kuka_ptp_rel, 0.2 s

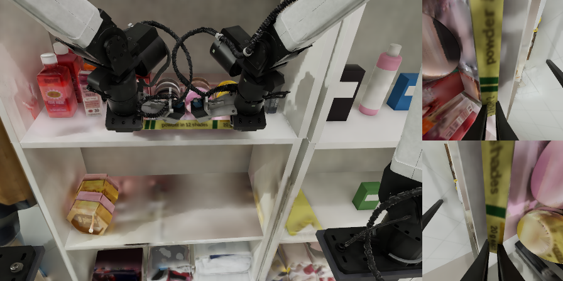R joints 37 100 52 -19 17 -56, 321 -132 394, 47 -2 -88, 88 -1 47, 12. L joints -40 102 55 -21 -20 54, 322 113 398, 49 4 -87, -87 2 -49, 13. Camera -230 13 769, 79 -11 -60, -10 -99 5

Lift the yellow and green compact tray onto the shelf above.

R: PTP_REL {A1 -0.52, A2 1.55, A3 0.71, A4 0.32, A5 -0.55, A6 -0.31}
R: GRIP(0.0)
L: PTP_REL {A1 0.74, A2 1.41, A3 0.64, A4 0.45, A5 0.95, A6 0.33}
L: GRIP(0.0)
